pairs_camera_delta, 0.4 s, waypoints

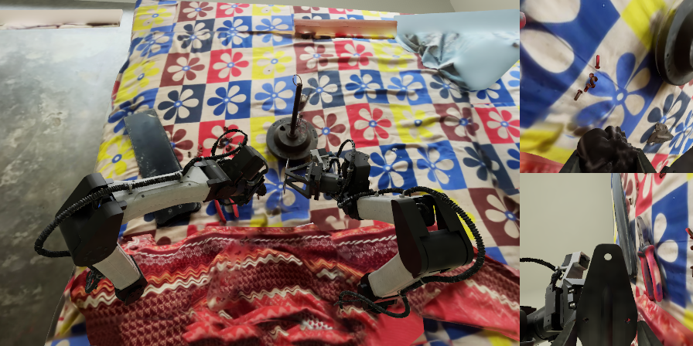R 85 12 851, -95 -16 27, 14 58 80, 46. L -18 34 866, 30 5 95, 59 -80 -15, 39. Camera 864, 2 -54 -84

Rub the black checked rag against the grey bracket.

R: position x=-12 y=-7 z=+0 rotation rx=+1.2 ry=-2.8 rz=+2.2 grip=-46 | L: position x=+17 y=-30 z=-15 rotation rx=+2.9 ry=+2.5 rz=-2.7 grip=-39
